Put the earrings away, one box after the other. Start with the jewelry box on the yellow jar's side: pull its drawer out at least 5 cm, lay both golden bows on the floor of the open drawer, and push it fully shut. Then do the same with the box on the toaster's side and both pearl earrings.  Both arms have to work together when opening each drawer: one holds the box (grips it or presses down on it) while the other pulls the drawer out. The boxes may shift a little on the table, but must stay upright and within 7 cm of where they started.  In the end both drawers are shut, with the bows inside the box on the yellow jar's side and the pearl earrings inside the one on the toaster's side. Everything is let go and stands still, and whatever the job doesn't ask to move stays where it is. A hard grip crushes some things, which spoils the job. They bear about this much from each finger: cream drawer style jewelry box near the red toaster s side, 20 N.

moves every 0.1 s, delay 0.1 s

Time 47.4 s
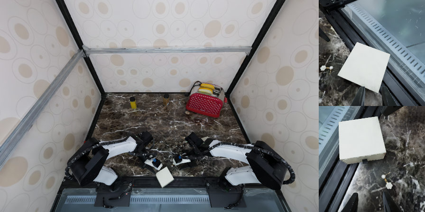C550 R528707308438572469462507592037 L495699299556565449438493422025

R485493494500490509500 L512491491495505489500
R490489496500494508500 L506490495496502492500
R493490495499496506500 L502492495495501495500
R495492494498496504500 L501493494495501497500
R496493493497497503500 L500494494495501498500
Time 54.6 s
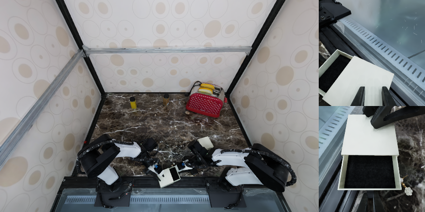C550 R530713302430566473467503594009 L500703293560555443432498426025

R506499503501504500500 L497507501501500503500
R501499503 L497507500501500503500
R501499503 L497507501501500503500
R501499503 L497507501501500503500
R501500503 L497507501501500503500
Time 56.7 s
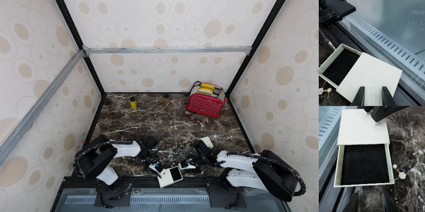C550 R534712304429567479475503597035 L500702298562560449435503424025

R504488499500496501500 L462466524493486497500
R504485499499498500500 L463470517491488497500
R503482498498500498500 L472472509492493496500
R503477498496505495500 L490474502495498492500
R505475500495510491500 L502476501497501490500
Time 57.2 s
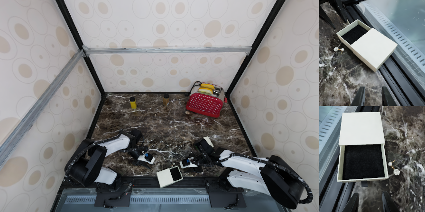C550 R535708305428567482476502597035 L484698307565564459451493413025

R508475517492519484500 L510477502499501488500
R510478531489526478500 L513477506500500487500
R513485548486533473500 L514478508501499487500
R516492556486536471500 L515479509501498487500
R519499560486538469500 L514480508500498487500
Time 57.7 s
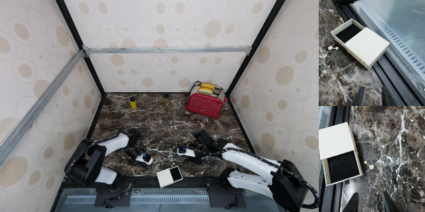C550 R536696318438578495505510599035 L483697306563564456449491414025

R520502559487538469500 L513483504499497488500
R520507559487538470500 L511485503498498490500
R521511559488539470500 L509488501498498492500
R521518555488538471500 L507491501499498494500
R520523551489537471500 L504494500499499496500
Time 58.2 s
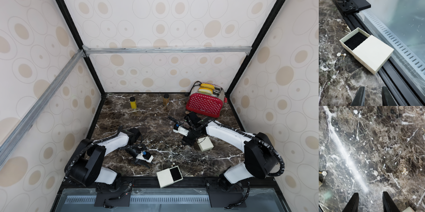C550 R539697344469595505555513583035 L485693307568559457450495414025

R518522537491531475500 L502497500
R516519526492525480500
R514510510495516486500
R511504502496509491500
R508501497497504494500
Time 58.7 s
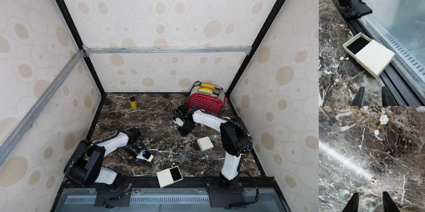C550 R542704358493600504581504559035 L486692307571556457450497413025

R506500497497501496500
R504500498497500497500
R503500498497500497500
R503501498498500498500
R503502497
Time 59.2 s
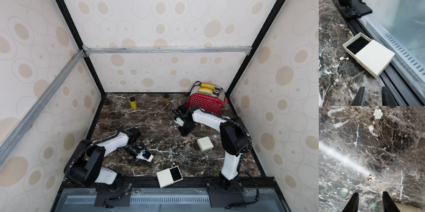C550 R543704358496600502582502557035 L486692307571556457450497413025

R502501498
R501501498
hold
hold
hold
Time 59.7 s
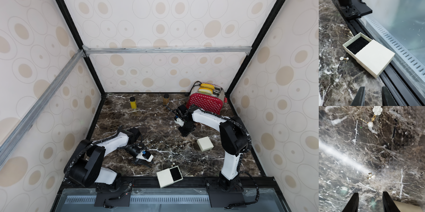C550 R544704357497600501582502557035 L486692307571556457450497413025

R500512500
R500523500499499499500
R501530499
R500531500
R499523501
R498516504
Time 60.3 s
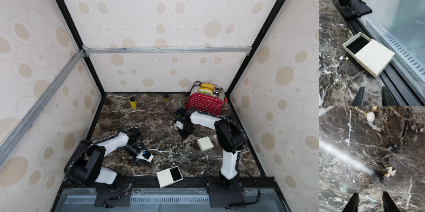C550 R544712356499600498582502556035 L486692307571556457450496413025

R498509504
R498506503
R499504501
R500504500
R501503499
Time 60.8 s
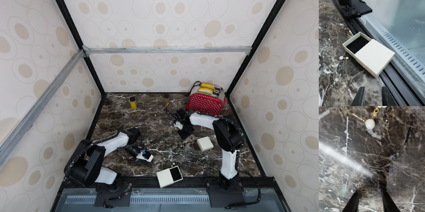C550 R544714358498600500582502557035 L486692307570557457450496413025

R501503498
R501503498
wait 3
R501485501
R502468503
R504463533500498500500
